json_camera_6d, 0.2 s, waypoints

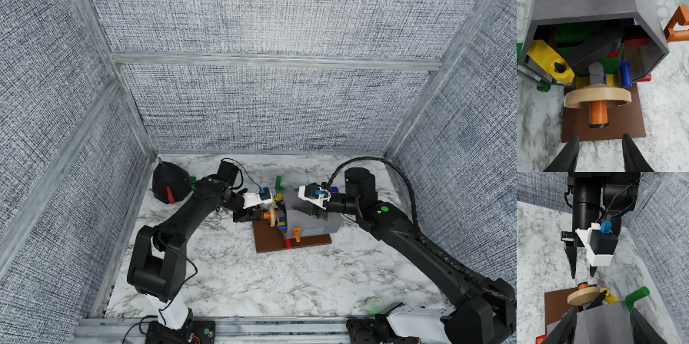R 117 82 745, -87 -3 50, 20 -94 28, 50. L -1 139 848, 68 40 61, 7 80 -60, 41. Camera 900, 3 -63 -78
{"right": {"position": [0.117, 0.082, 0.745], "rotation": [-0.460, -0.342, -0.820, 0.195, -0.939, 0.282], "gripper": 0.050}, "left": {"position": [-0.001, 0.139, 0.848], "rotation": [0.730, -0.452, -0.513, 0.072, 0.797, -0.599], "gripper": 0.041}}

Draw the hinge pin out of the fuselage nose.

{"right": {"position": [0.102, 0.033, 0.845], "rotation": [-0.562, -0.749, -0.351, 0.546, -0.655, 0.522], "gripper": 0.034}, "left": {"position": [-0.001, 0.139, 0.848], "rotation": [0.730, -0.455, -0.510, 0.081, 0.799, -0.596], "gripper": 0.041}}
